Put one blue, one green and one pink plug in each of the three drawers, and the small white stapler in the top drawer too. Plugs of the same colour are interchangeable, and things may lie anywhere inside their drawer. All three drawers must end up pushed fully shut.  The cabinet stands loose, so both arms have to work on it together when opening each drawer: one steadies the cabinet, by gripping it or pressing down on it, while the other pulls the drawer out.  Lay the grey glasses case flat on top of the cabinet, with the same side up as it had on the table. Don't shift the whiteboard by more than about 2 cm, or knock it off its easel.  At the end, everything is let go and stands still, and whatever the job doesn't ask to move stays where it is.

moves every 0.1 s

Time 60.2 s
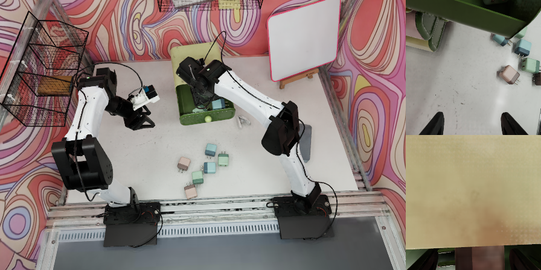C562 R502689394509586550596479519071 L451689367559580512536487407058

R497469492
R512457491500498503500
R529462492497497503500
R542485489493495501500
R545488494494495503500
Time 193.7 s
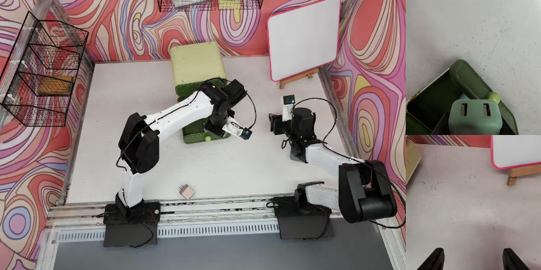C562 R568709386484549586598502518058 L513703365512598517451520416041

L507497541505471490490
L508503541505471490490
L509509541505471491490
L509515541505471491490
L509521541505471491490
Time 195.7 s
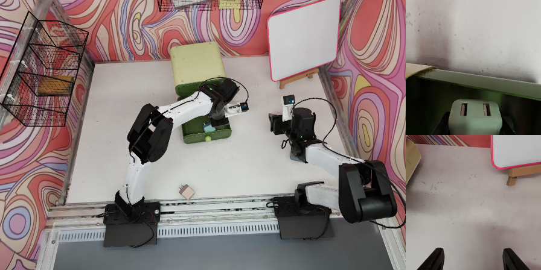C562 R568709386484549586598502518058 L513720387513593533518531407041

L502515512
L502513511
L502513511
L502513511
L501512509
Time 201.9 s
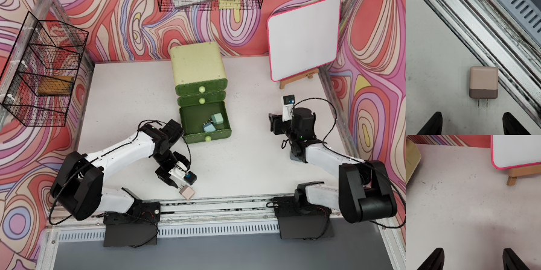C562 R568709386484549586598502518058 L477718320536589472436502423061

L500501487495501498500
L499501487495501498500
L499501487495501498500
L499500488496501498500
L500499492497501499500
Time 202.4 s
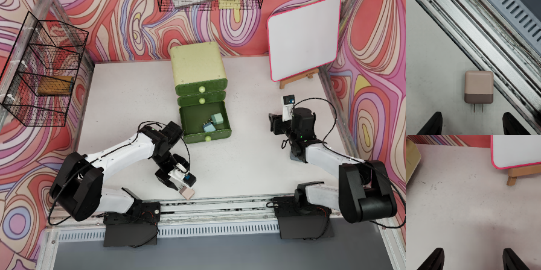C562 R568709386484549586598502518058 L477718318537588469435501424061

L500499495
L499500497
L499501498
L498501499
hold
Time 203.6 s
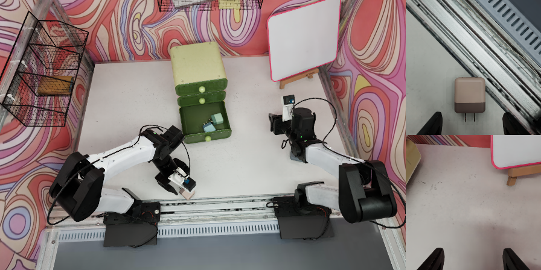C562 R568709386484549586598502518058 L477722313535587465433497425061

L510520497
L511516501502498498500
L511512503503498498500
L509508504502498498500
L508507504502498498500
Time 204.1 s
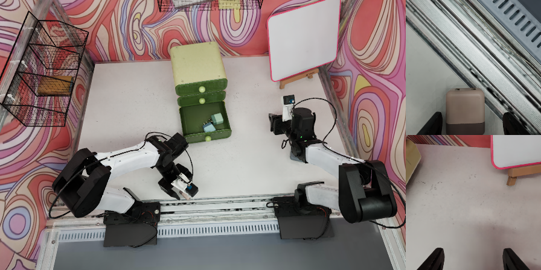C562 R568709386484549586598502518058 L478727311535587465433498426061

L508507503502498498500
L507508501
L507508500
L507508501
L507505502
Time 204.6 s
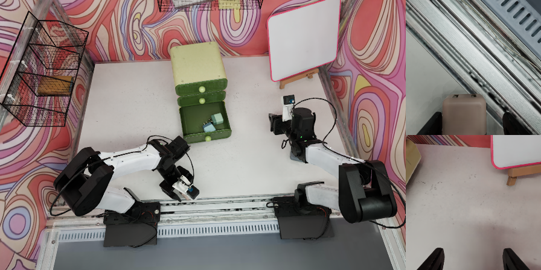C562 R568709386484549586598502518058 L479730310535587466433498426061

L506503504
L506501504
L505501503
L504501503
L504501503
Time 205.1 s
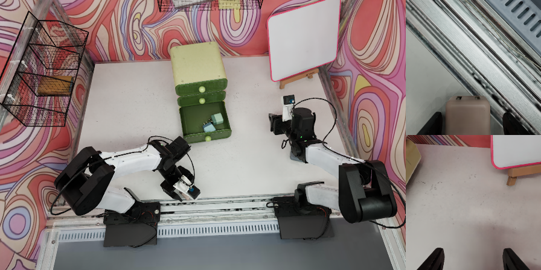C562 R568709386484549586598502518058 L480730311536587467434499425061

L503501502
L502500501
hold
hold
hold
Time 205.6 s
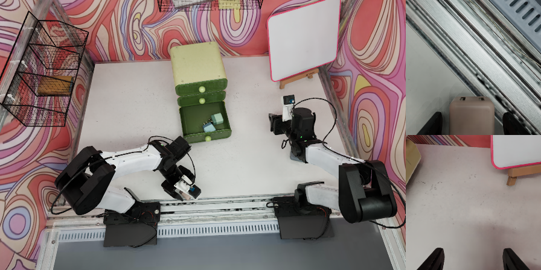C562 R568709386484549586598502518058 L481731311537587467434500425061

hold
L500500500500500500464
L500500500500500500464
L500500500500500500482
L500500500500500500486
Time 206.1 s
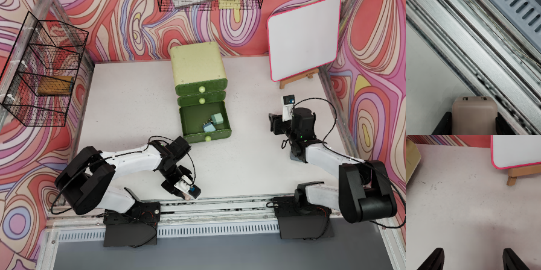C562 R568709386484549586598502518058 L481731311537587467434500425041

L500500500500500500486
L500500500500500500486
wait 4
L500486501
L500471503500499500490
L504458521503493501490
L508450541507487501490
L506459548508483503490
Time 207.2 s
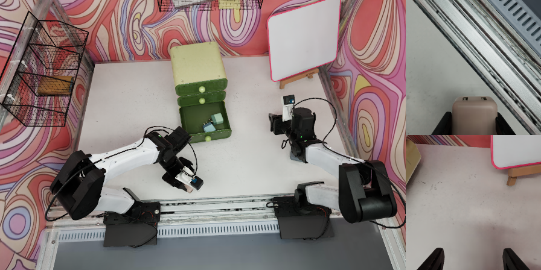C562 R568709386484549586598502518058 L483719318541587473439504421041

L501470547507482505490
L498478542506483506490
L497486531504487506490
L499486534505487505490
L500484539506486504490
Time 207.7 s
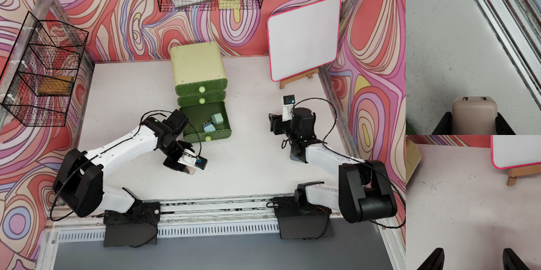C562 R568709386484549586598502518058 L484712331540590485454506412041

L502481548508483504490
L503479553509482503490
L503480553509482503490
L502482552509482504490
L502484553510481504490
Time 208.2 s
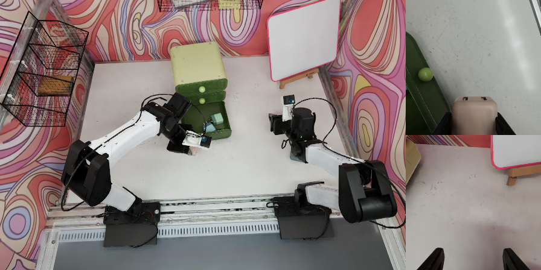C562 R568709386484549586598502518058 L486706347538592499471511405041

L502484555511480504490
L501486554511481503490
L502489557512480502490
L503491559513479502490
L503493555512481502490
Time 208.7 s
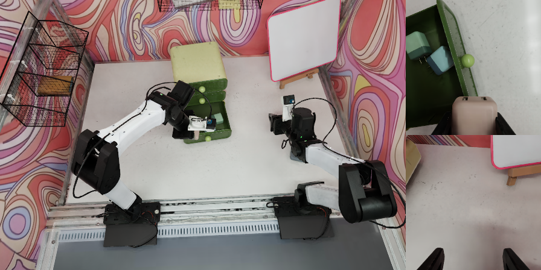C562 R568709386484549586598502518058 L487705361533594512488516402041

L503499556513481502490
L503504557514480502490
L502507555514480502490
L503512553514481502490
L503512549514483501490
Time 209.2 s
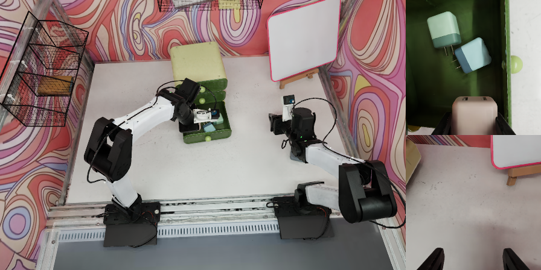C562 R568709386484549586598502518058 L488712376523594525508524403041

L503512546514485500490
L503509539513488500490
L501509530511491500490
L500510521508494500490
L499510516507496500490
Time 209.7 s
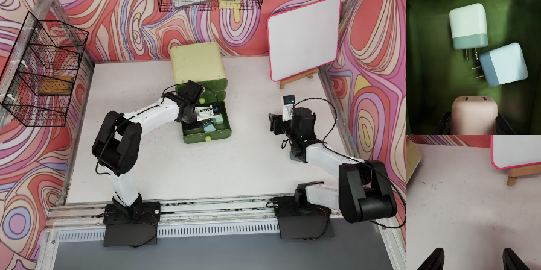C562 R568709386484549586598502518058 L489719383520592533516530406041

L499509515506497500490
L499507514506497500490
L499506514506497500490
L499506514505497500490
L499506513505497500490
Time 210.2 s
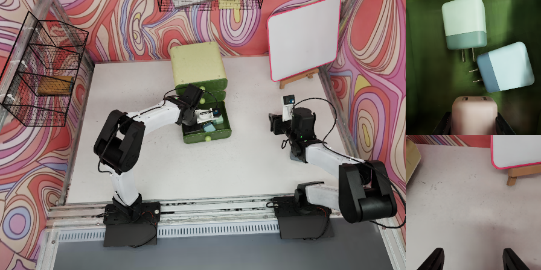C562 R568709386484549586598502518058 L489722383520592534517531406041

L499505513505497500490
L499502512505497500490
L499499513505498500490
L499498513505498500490
L499498512505498501490
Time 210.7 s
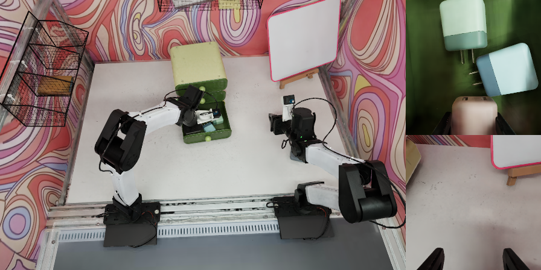C562 R568709386484549586598502518058 L489724384520592535517532407041

L498499512505498501490
L498499510504498501490
L499498508503498500490
L499498505
L499498504
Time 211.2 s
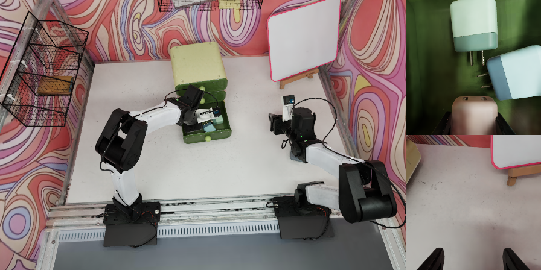C562 R568709386484549586598502518058 L489724386519590538518535408041

L499499502
hold
hold
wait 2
R486499493 L500499500500500500514
R473498486 L500499500500500500511
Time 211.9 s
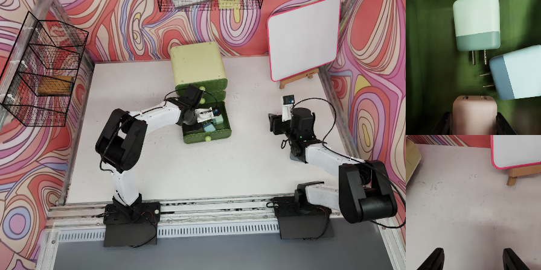C562 R566709385483548586598501518058 L489724386519590538519535408047

R475498487 L500499500500500500508
R477501483498503500500
R478505481496505500500
R482506483496504499500
R481503483497505500500 L500494501
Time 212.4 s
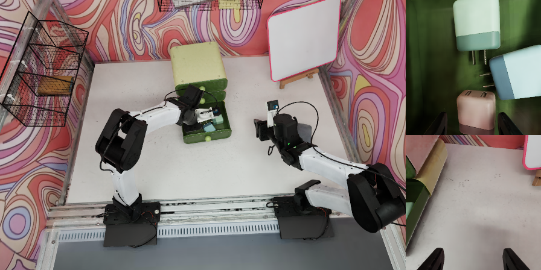C562 R553708378480549585597502522058 L489724386519590538519535408051

R481501483497506500500 L500488501
R483499486498505500500 L500488501
R480496486499505500500 L500485499
R478494487500506500500 L499483497
R481495489500505500500 L499484497
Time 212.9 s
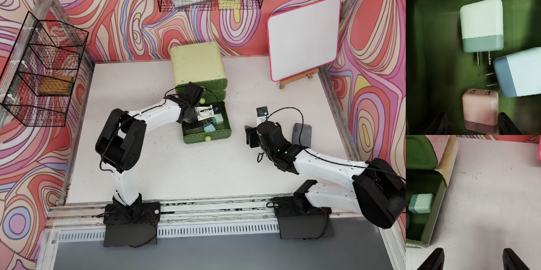C562 R544708372480551584597502522058 L489721387519590538519535408051

R480499489500505500500 L497480497
R479501488500507500500 L495477495
R482501489500505499500 L495478496
R478500489501505500493 L494474496
R477501490502506500493 L493473495
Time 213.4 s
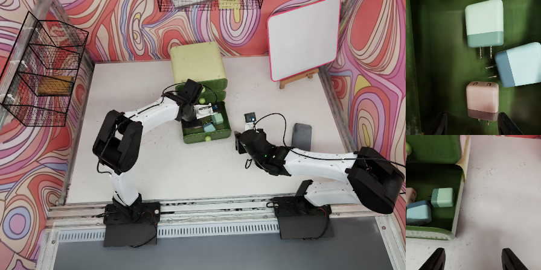C562 R532709366480552583598502522054 L487717386518591537520534408051

R481501492501505500500 L494477495
R478502492502505500500 L492476494
R476503492503506500500 L491476493
R479503493502505500500 L492479493
R477506492502504500500 L489478492
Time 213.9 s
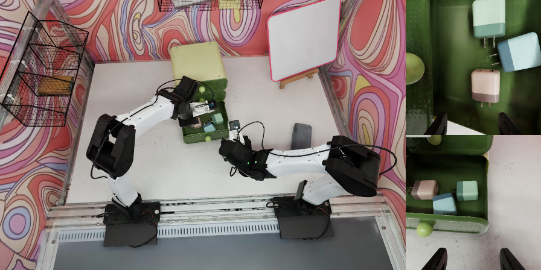C562 R520712361480552583597501523052 L484713385518591538521534409051

R476506494503505500500 L487478489501503500500
R480506495503505499500 L489481490500503500500
R476508495503504500500 L487482487500503500500
R475509497504505500500 L485484485499504500500
R480508498503504500500 L488487486499504500500
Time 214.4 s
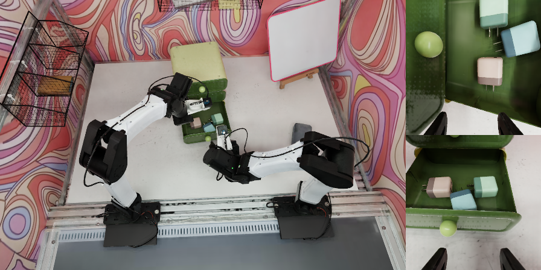C562 R510716359482551584598502520052 L480707384517590540521536409051

R478512502503503500500 L485487486498504500508
R477514507504504501500 L483489485498504500508
R480510507504503500500 L486493486497503500505
R486510513503502501500 L484490486498503500500
R493507519503502501500 L484489485498504500500
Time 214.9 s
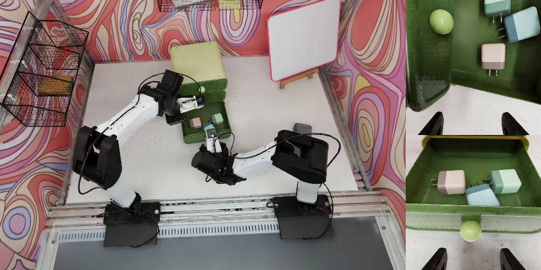C562 R501723360483550585598501519052 L473702383517590540522536409059

R494505527504502501500 L480487487498504500500
R495504530504501500500 L478485489498504500500
R493500535505500500500 L480487491498504500500
R490498540507499500500 L484486494499505499500
R489497540508499500500 L489485496500505499500
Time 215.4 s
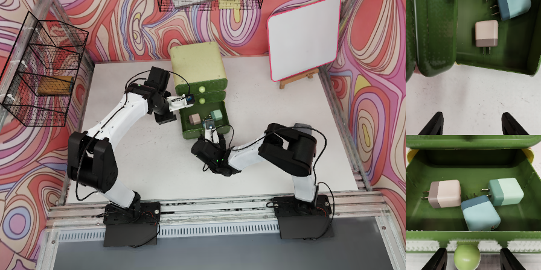C562 R500725373485546588599501516052 L464699382516591538522534409059

R489497542509498501500 L490481498501505498500
R489496542510498501500 L490480499501505498500
R489496540510498501500 L491481499501504498500
R490495538509498501500 L492482499501504498500
R490494533509498501500 L495484498500505498500
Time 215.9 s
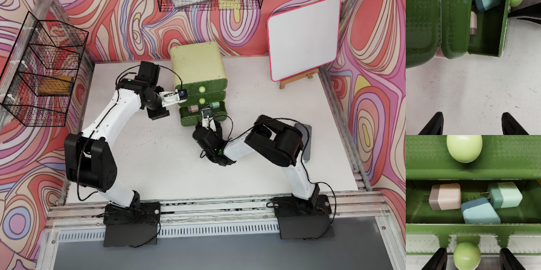C562 R497725388485537592599500516052 L459695385517591539522535409059

R490494529508498501500 L495486498500505499500
R491495525507498501500 L497488498500504499500
R493496521506498501500 L498492497499504499500
R494497515504499501500 L500495496499504499500
R495498512503499501500 L499495497499504499500
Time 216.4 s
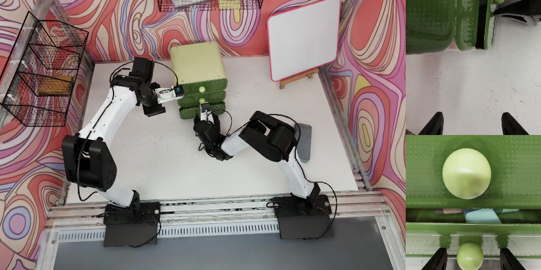C562 R495724396484531594599500517052 L456692386517590540521536409059

R496499510 L498495498499504499500
R496500510 L497493499499503498500
R497501511502499500500 L497494500499503498500
R497501511 L498495500498504499500
R497502510502499500500 L499496499498504499500
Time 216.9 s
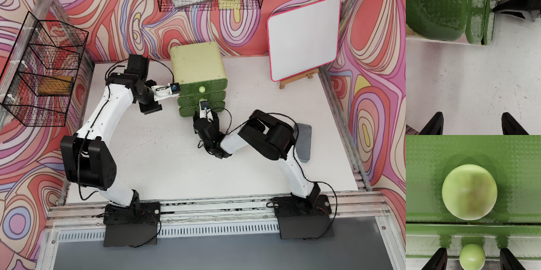C562 R494724399483529594598501517052 L453690388517590541522537410059

R498502507 L501498497498504499500
R498502505 L502499495498504499500
R498502503 L504499495498504499500
R499502503 L504499495498503498500
R499502503 L504499496498503498500
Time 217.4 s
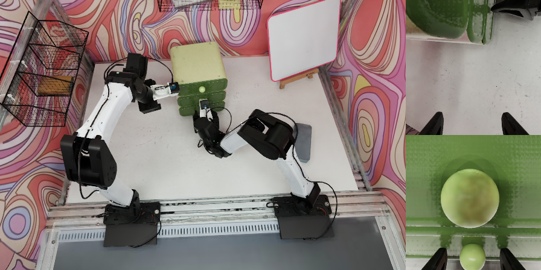C562 R494724400483528594598501518052 L453690388517590540521536409059

R499502503 L504499496498503498500
R499502503 L503499496499503499500
R499502502 L502500497
L501500498
hold
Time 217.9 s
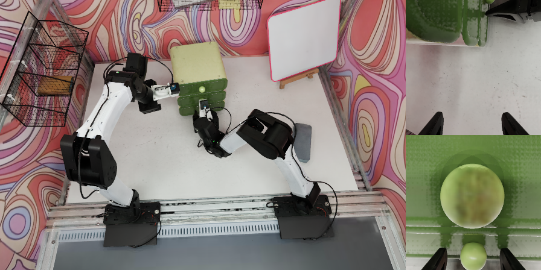C562 R494724400483528594598500518052 L454689387520590538519535408059

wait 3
R502499486
R504499471
R505499468
R516494464498503500500
R524483467498505503500
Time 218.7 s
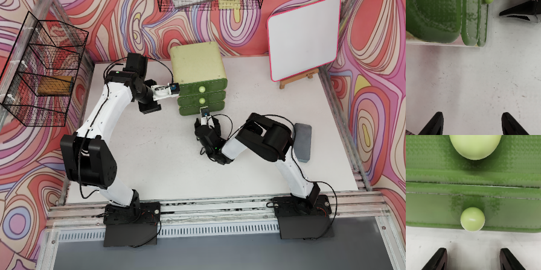C562 R497728393482531593598498519052 L454689387520590538519535408059

R535478467496508503500
R529482474496507502500
R532490473494507500500
R537496471492507499500
R545498467491508497500
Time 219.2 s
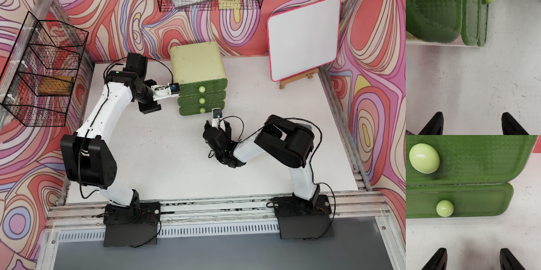C562 R508722385487536592599503512052 L454689387520590538519535408059

R536497473493507498500
R537497474493507498506
R542499472492508497506
R549499469490508496500
R541499474492508496500
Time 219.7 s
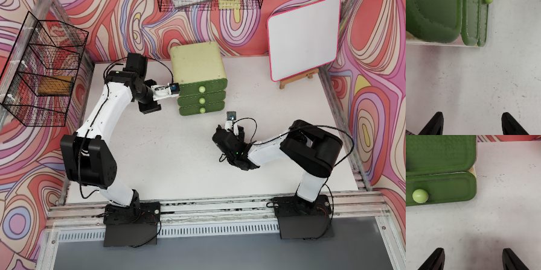C562 R520718377493544590600505506057 L454689387520590538519535408059

R542501475492508496516
R547505473491508495516
R556504469489509494508
R546503475491508495500
R545504475491507495516
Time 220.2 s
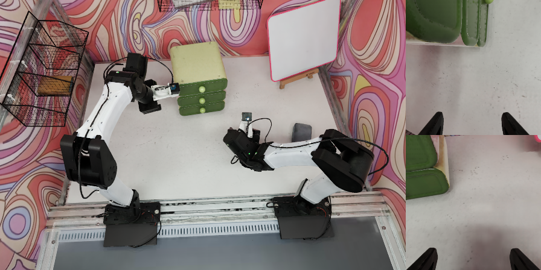C562 R532715372500550586600505497076 L454689387520590538519535408059

R547508472489507494516
R554508467488507494508
R544507472490506495500
R545509471489506495507
R547512469488506494507
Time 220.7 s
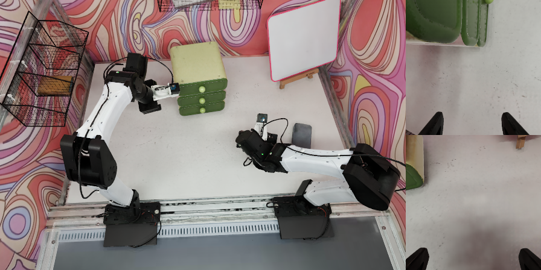C562 R546713366506558582599505490092 L454689387520590538519535408059

R553511466487507494500
R544510470489506494500
R544512469488506493500
R547514467487506493500
R553513464487507493500
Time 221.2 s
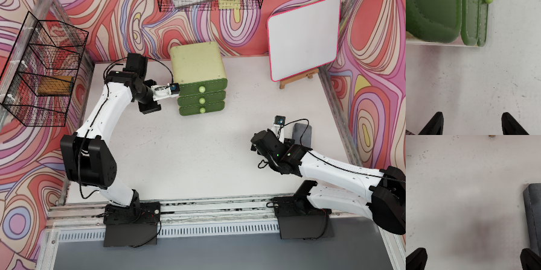C562 R560711359512564576598504481094 L454689387520590538519535408059

R544513468489506494500
R542515467487505493500
R543517466486505493500
R546517465486505493500
R539516467487503493500
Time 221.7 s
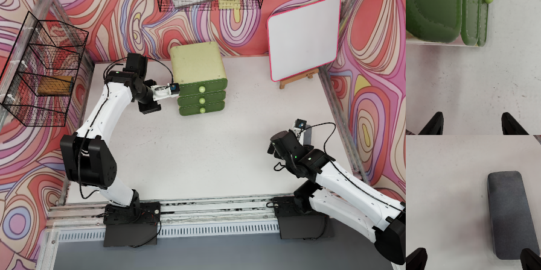C562 R574710353519569570596503471094 L454689387520590538519535408059

R532521473487501493500
R526526478487499493500
R522526482490499494500
R516522485492498495500
R511518488493497496500
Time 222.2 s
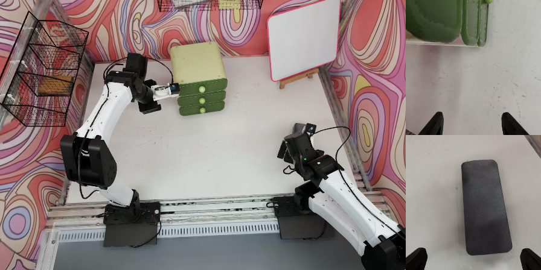C562 R584715349525573563594497466094 L454689387520590538519535408059

R510516490494498497500
R509515492496498497500
R508515492496498498500
R508515492496498498500
R505512493497498498500
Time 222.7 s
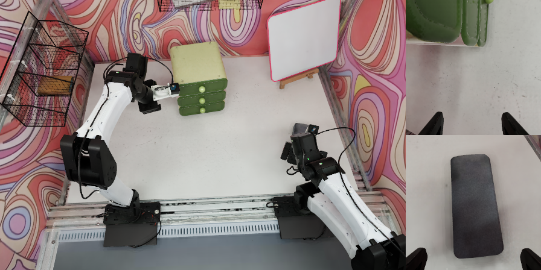C562 R588717348526575561594495466094 L454689387520590538519535408059

R502511493497498498500
R501510493498498499500
R501510493
R501510493
R501509493
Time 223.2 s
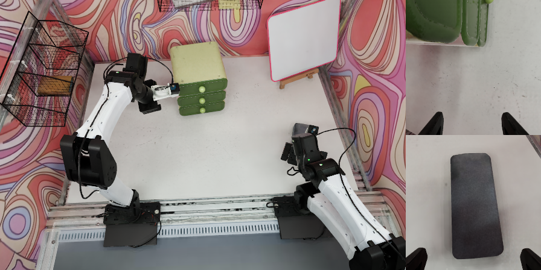C562 R588718348526575561594495467094 L454689387520590538519535408059

R501508494
R501504495
R502503496
R501502497
R501502498
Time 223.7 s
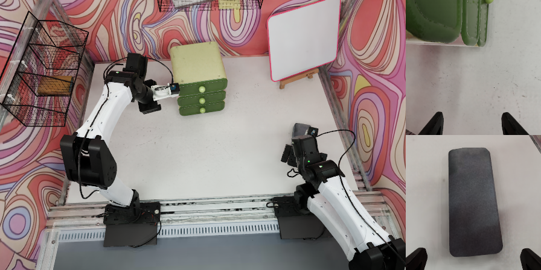C562 R588719347526575561594494467094 L454689387520590538519535408059

R501501499
hold
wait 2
R503508506
R506514510
R507518514
